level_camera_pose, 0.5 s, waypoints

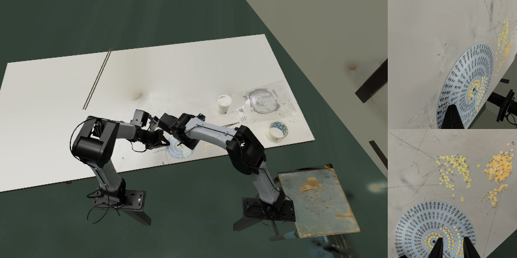R 0 938 456, 17 93 32, 80 6 -60, 24. L -108 987 459, 71 70 7, 70 -72 1, 0. Camera 1000, 1 88 48, 100 -2 0
R500734364517593532580506440024 L473747365571570507570428501000

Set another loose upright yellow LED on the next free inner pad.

R504737374520593531586499449025 L473747365571570507570429501000
